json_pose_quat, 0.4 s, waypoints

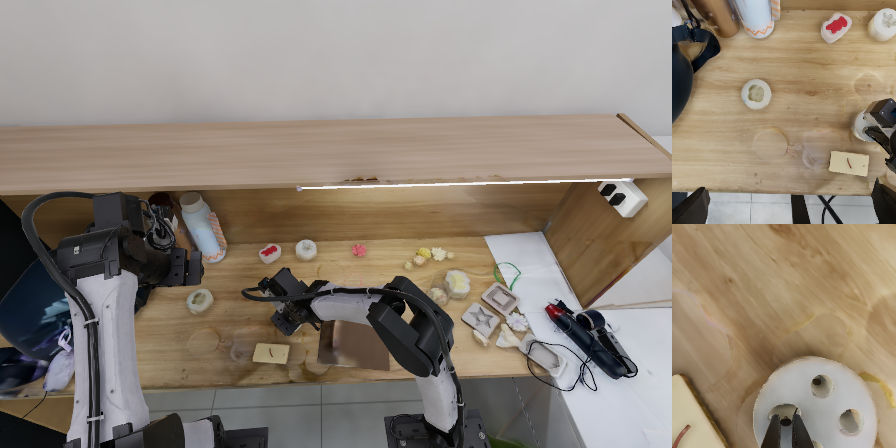R 301 108 49, 32 38 -87, 75 -67 -2, 6. L 274 291 327, 50 1 -86, 0 -100 -1, 92. Camera -127 -5 864, 69 -5 -72, -7 -100 0
{"right": {"position": [0.301, 0.108, 0.049], "rotation": [0.111, -0.884, -0.393, -0.228], "gripper": 0.006}, "left": {"position": [0.274, 0.291, 0.327], "rotation": [0.004, -0.965, 0.000, -0.261], "gripper": 0.092}}

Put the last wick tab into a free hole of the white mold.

{"right": {"position": [0.301, 0.107, 0.048], "rotation": [0.110, -0.885, -0.393, -0.226], "gripper": 0.019}}
